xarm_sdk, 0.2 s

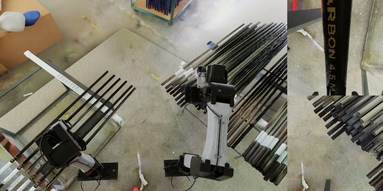R 274 -274 322, 48 -1 -87, -1 -100 1, 95. L 137 341 -1, -14 -18 -97, 61 76 -22, 37. Camera -100 -19 978, 50 -1 -86, -4 -100 -1
right.set_servo_cartesian([274.0, -273.9, 321.7, 179.6, -29.0, -0.3])
right.set_gripper_position(850)
left.set_servo_cartesian([137.2, 340.5, -1.1, -167.0, 0.1, 141.6])
left.set_gripper_position(330)

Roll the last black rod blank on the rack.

right.set_servo_cartesian([273.8, -273.8, 321.6, 179.6, -29.0, -0.3])
left.set_servo_cartesian([125.4, 331.6, 31.1, -173.8, -1.1, 141.4])
left.set_gripper_position(350)
